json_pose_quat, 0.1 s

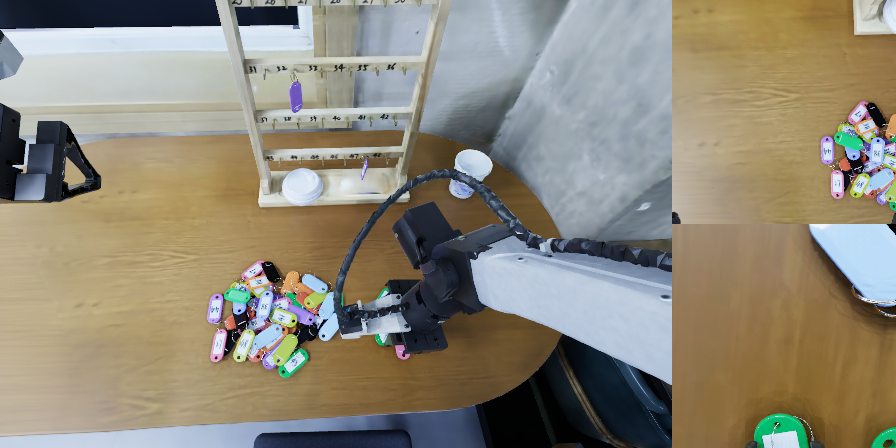R 208 -89 16, -5 31 -95, 99 15 -1, 23. L 269 273 310, 46 0 -89, 0 -100 0, 93. Camera 55 3 548, 56 -2 -83, -2 -100 1
{"right": {"position": [0.208, -0.089, 0.016], "rotation": [0.124, -0.645, -0.747, -0.103], "gripper": 0.023}, "left": {"position": [0.269, 0.273, 0.310], "rotation": [0.002, 0.971, 0.001, 0.237], "gripper": 0.093}}

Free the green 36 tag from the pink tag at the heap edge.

{"right": {"position": [0.204, -0.083, 0.019], "rotation": [0.123, -0.650, -0.742, -0.104], "gripper": 0.019}}
